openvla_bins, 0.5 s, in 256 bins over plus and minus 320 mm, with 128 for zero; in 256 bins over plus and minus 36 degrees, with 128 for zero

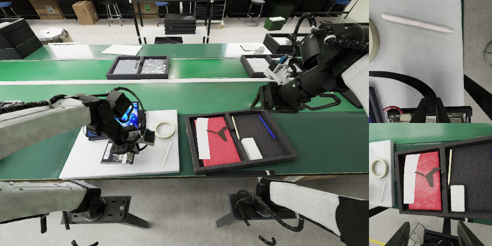R 240 -46 451, -24 27 93, 97 8 23, 59. L -182 103 554, 30 61 74, -3 78 -63, 12. Camera 588, 0 -62 -78

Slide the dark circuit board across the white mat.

128 128 128 128 128 128 164 128 129 130 129 128 128 0
